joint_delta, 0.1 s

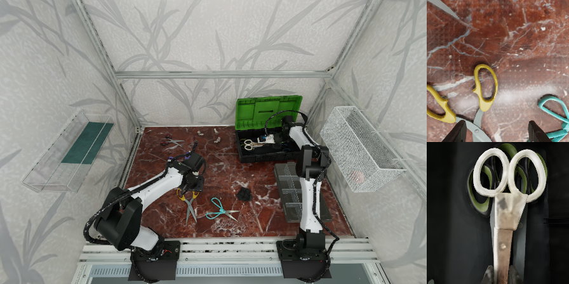R joints -4 148 128 -55 -34 -101, 554 -246 38, 26 55 -80, 92 9 37, 13. L joints -32 85 55 -45 0 -24, 255 147 86, 21 -13 -97, -13 -99 11, 53. Camera -111 52 879, 63 1 -77, 0 -100 -1

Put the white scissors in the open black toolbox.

R500504509496496504487 L500500500500500500501
